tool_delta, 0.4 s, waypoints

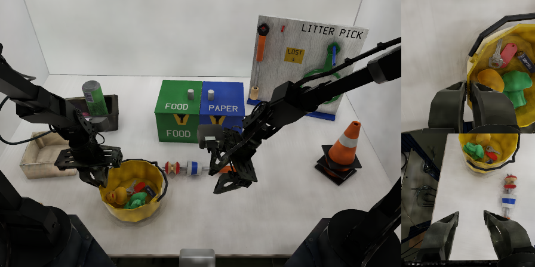R 32 585 439, -50 86 -8, -15 1 99, 47. L -247 624 460, 13 99 -3, 99 -13 -7, 3. Camera 697, 0 70 72, 100 0 0

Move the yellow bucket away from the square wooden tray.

R500500500500500500501 L514519500500498529497
